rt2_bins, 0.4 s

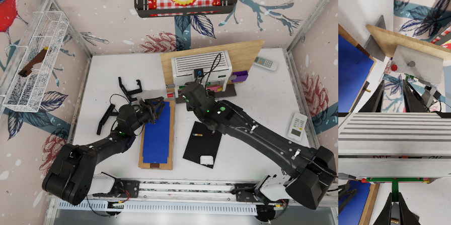R 357 -41 210, 76 11 -65, 14 -99 0, 13. L 353 105 140, 70 -68 -22, 34 6 94, 35. Camera 0 5 853, 39 8 -92, 3 -100 -8

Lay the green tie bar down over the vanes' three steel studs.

0 137 130 128 128 128 128 239 128 128 128 128 128 128 158
